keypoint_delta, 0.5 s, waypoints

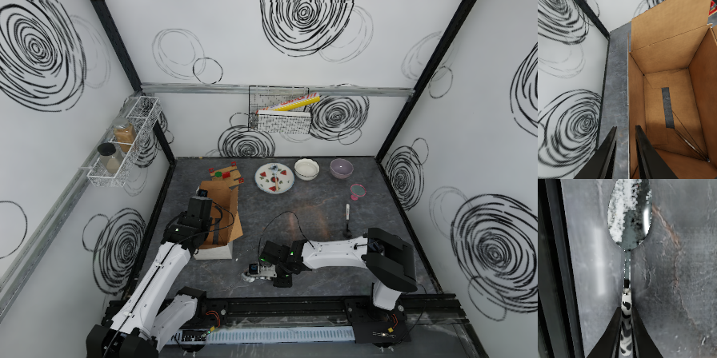R 40 867 248, -25 97 0, -1 0 100, 13. L -255 701 397, -38 67 63, 89 44 7, 24. Camera 884, 2 77 64, 100 -2 0

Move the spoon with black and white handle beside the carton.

R500500500500500507500500493 L500507505488493501516507504
